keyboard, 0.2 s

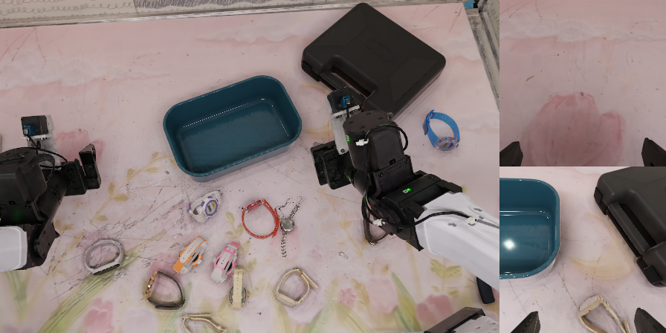R 138 694 370, -18 65 74, 94 -10 31, 70. L -351 752 380, -7 52 85, 100 -1 9, 89. Camera 813, -2 91 42, 100 2 0

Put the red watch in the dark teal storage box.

R> a40 r2 s31 k9 q6 l4 x16
